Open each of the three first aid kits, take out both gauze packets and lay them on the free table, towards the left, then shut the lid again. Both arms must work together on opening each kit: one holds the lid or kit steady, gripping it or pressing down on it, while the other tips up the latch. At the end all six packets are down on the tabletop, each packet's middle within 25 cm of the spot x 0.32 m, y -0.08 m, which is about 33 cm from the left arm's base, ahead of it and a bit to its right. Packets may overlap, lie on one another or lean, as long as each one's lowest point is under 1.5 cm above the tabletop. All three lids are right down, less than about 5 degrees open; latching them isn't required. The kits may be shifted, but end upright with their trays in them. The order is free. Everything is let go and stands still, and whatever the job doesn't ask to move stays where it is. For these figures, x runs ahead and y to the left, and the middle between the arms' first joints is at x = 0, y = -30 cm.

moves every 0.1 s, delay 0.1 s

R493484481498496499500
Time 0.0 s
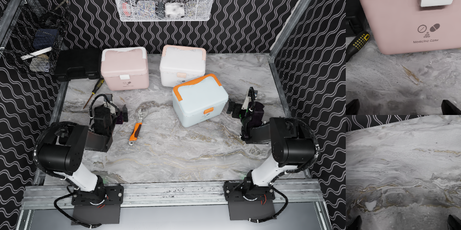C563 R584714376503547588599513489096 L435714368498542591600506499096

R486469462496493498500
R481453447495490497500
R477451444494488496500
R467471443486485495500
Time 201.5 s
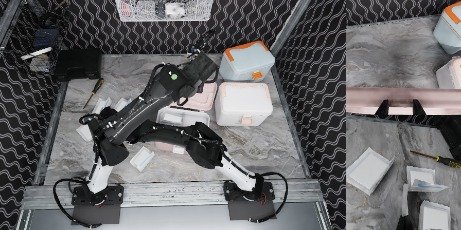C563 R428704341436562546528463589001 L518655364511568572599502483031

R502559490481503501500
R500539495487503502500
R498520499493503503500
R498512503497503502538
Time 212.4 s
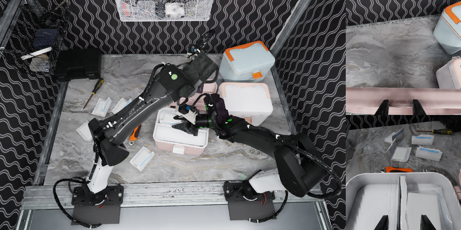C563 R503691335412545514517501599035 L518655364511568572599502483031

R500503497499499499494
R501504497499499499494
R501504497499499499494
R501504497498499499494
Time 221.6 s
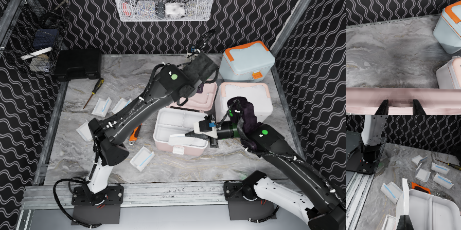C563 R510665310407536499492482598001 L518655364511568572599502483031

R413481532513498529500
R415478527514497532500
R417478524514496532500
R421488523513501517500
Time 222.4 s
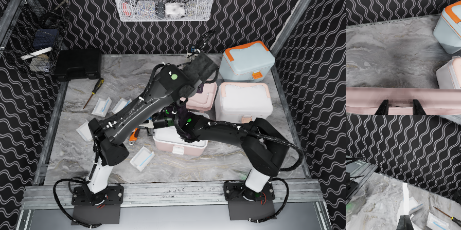C563 R457667320402515489484465592001 L518655364511568572599502483031

R435568525509518463500
R441577523509518460500
R446576521510518459500
R467572510509515468500
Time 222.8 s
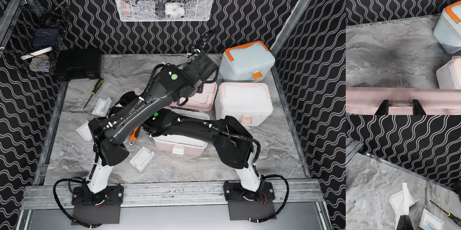C563 R432679324410543501482460590001 L518655364511568572599502483031

R485571500508512477500
R504572489506509485500
R505566487507507492500
R504559484502506496500
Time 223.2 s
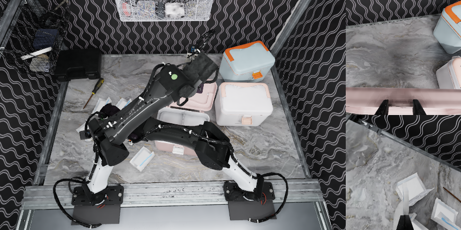C563 R427697321422562509479460589001 L518655364511568572599502483031

R501548483497505498500
R506557482489505494500
R510566482483505491500
R512570486480505488500
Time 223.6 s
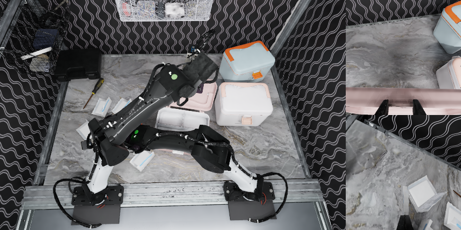C563 R426703315420560508480460590001 L518655364511568572599502483031

R508560488480505491500
R503537493486504496500
R502528494490503496500
R503529496494503496539
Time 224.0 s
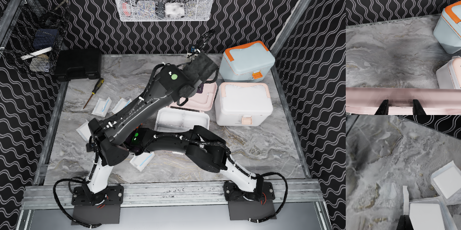C563 R428712312425566500479476595001 L518655364511568572599502483031

R503529497495503496539
R501526498497503496522
R500520499498503498500
R499517500
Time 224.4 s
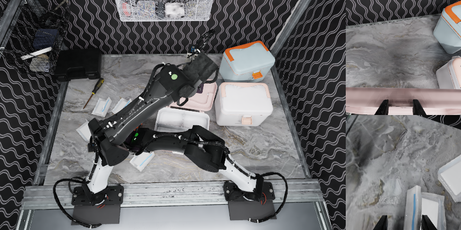C563 R429716311427568498479481596038 L518655364511568572599502483031

R498515500
R498515501
R498515501
R502492500498502499500
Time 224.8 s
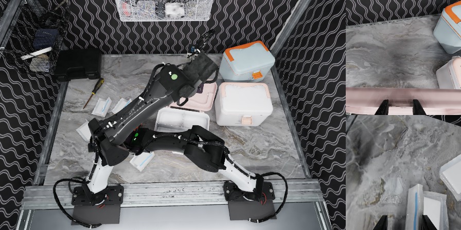C563 R429717311427569497479482596038 L518655364511568572599502483031

R505467499495502499500
R511447498493502499500
R514426499492502501500
R534424502495504504500
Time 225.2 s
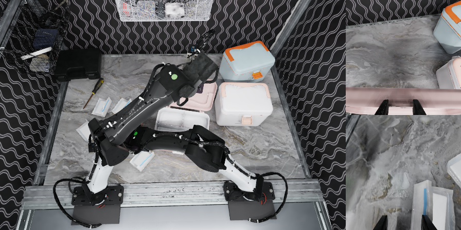C563 R432714309432573493478489597038 L518655364511568572599502483031

R552434507497507505500
R572454508498509503500
R578469509498510502500
R577476508499509503500
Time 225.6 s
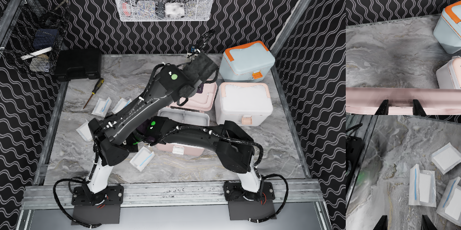C563 R450696311430571493484494599038 L518655364511568572599502483031

R576475508500508505500
R574473507501507506500
R574473506502505507500
R575476504502504506500
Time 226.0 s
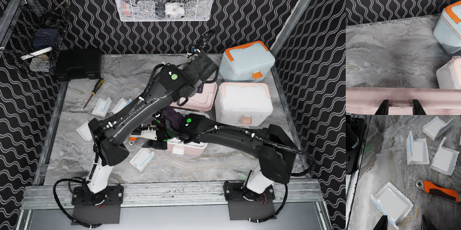C563 R477690313430571498494497600038 L518655364511568572599502483031

R578482501502503504500
R579486499501502502500
R580489496500501501500
R581491494500500500500
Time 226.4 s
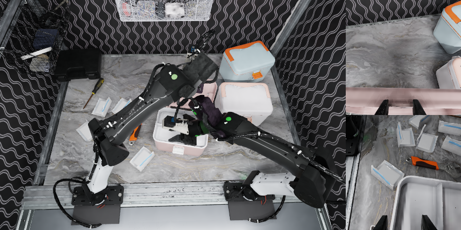C563 R503682317426567505503496600038 L518655364511568572599502483031

R582494491499499500500
R581496487498498501500
R580498483497497502500
R565497479497496508500
